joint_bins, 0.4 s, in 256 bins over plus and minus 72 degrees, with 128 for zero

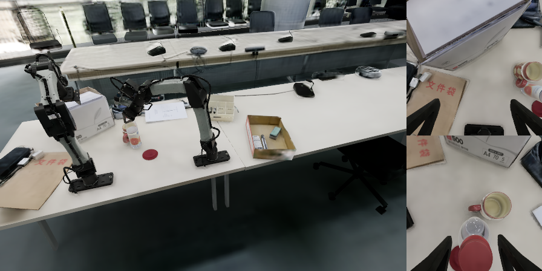R joints 60 101 90 -43 -1 0, 236 93 202, 29 52 -80, 86 -50 -1, 63. L joints 14 78 99 -84 5 11, 276 361 310, 45 2 -89, 3 -100 -1, 94. Camera -793 -48 849, 75 -20 -63, -26 -96 0

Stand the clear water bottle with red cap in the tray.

128 128 128 128 128 128 173 128 128 128 128 128 128 255
